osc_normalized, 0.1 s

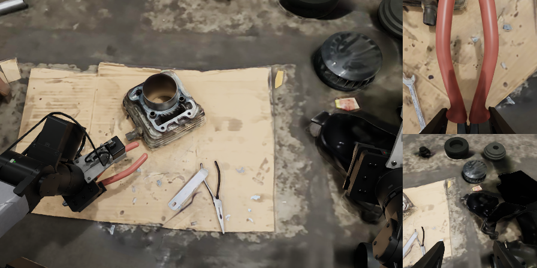R 331 -267 348, 74 4 -67, 6 -100 0, 61. L 227 203 92, 28 -10 -96, -56 -82 -8, 50. Camera 66 -79 868, 39 12 -91, 29 -96 0

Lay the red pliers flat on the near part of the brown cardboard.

[0.000, 0.000, 0.000, 0.000, 0.000, 0.000, -0.31, -0.001, 0.053, -0.011, -0.003, -0.001, 0.009, 0.82]
